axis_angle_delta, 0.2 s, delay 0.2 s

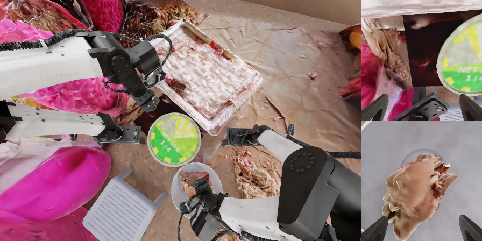R -258 -85 264, -6 17 -98, 93 38 1, 93. L 129 159 451, 1 -2 -100, -70 -71 1, 94. Camera -82 1 896, 27 2 -96, 3 -100 -2

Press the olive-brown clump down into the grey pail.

right position: -1.3 -0.3 0.7; rotation: 0.60 -0.06 -0.80 0.8; gripper: 7.9
left position: 0.0 0.0 0.0; rotation: 0.68 0.68 0.26 0.1
